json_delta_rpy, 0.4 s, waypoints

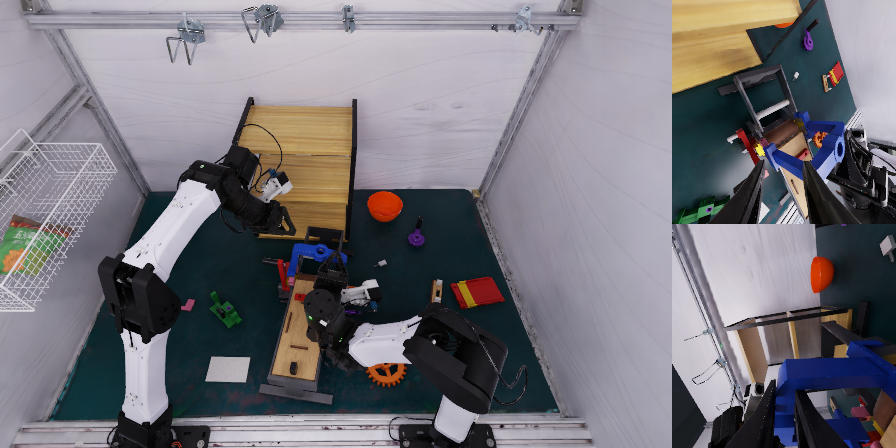R 339 -67 201, 99 -15 -1, 2 18 -98, 19. L 406 50 224, 8 -62 -78, -48 -71 51, 39. Camera -139 -67 873, 66 0 -75, -1 -100 0

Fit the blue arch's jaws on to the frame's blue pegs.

{"right": {"position": {"x": 0.7, "y": 9.6, "z": -1.2}, "rotation": {"roll": -5.5, "pitch": 0.6, "yaw": 0.1}, "grip": 0.00}, "left": {"position": {"x": -0.1, "y": 0.0, "z": -0.1}, "rotation": {"roll": 0.1, "pitch": 0.0, "yaw": 0.0}}}
